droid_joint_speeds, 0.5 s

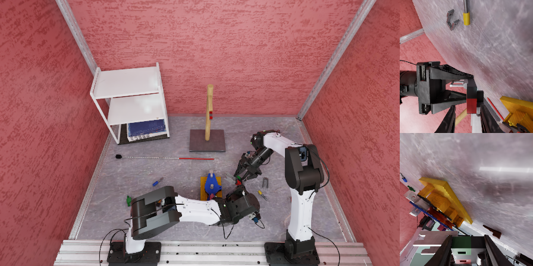R joints 11 124 88 -77 -43 11, 299 -132 67, -40 61 -68, -30 -79 -53, 40. L joints -75 110 64 2 -41 83, 228 -122 100, 77 -36 -53, -26 59 -77, 30. Camera -116 57 901, 63 0 -77, 1 -100 1

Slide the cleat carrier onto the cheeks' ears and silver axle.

[0.00, 0.00, 0.00, -0.01, 0.00, 0.00, 0.68, 0.05, 0.09, 0.05, 0.07, 0.04, 0.04, 0.67]
